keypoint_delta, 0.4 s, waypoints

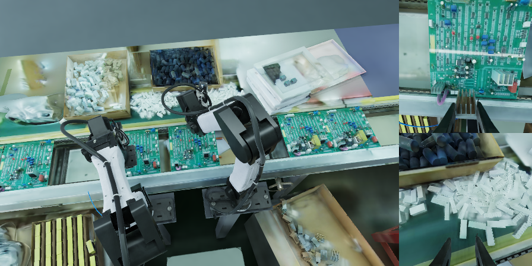R 14 816 568, 13 66 74, 99 -1 -16, 26. L -243 792 336, -4 96 27, 98 -1 19, 23. Camera 1106, 0 87 49, 100 -1 0

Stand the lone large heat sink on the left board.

R498497506499496504499497504 L500502502489500498509500502
